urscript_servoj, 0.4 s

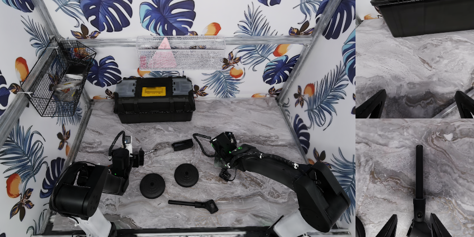R joints 34 90 54 -32 20 39, 313 -159 72, 48 -9 -88, -15 -99 1, 46. L joints -9 96 21 48 -8 0, 381 266 54, 89 0 -45, -3 -100 -7, 92. Camera -118 54 883, 64 -1 -77, -2 -100 0
servoj([0.5996, 1.5657, 0.9387, -0.5592, 0.3478, 0.6846]) # right
rq_move(127) # right
servoj([-0.1620, 1.6764, 0.3625, 0.8424, -0.1428, -0.0020]) # left
rq_move(0) # left

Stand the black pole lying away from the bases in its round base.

servoj([0.5264, 1.6735, 0.8473, -0.2096, 0.4038, 0.5702]) # right
rq_move(142) # right
